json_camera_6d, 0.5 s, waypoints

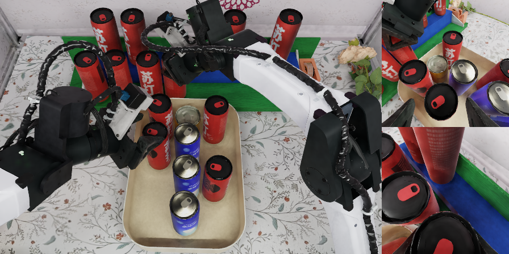R -41 -152 734, -55 -5 83, 65 -65 39, 55. L -88 4 606, 66 -19 73, 62 68 -39, 66. Camera 700, 1 -52 -86
{"right": {"position": [-0.041, -0.152, 0.734], "rotation": [-0.525, -0.755, -0.393, 0.647, -0.654, 0.393], "gripper": 0.055}, "left": {"position": [-0.088, 0.004, 0.606], "rotation": [0.419, -0.714, -0.561, 0.625, 0.675, -0.392], "gripper": 0.066}}

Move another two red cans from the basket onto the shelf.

{"right": {"position": [-0.040, -0.149, 0.735], "rotation": [-0.531, -0.756, -0.382, 0.646, -0.653, 0.395], "gripper": 0.066}, "left": {"position": [-0.088, 0.004, 0.606], "rotation": [0.419, -0.714, -0.561, 0.624, 0.675, -0.393], "gripper": 0.066}}
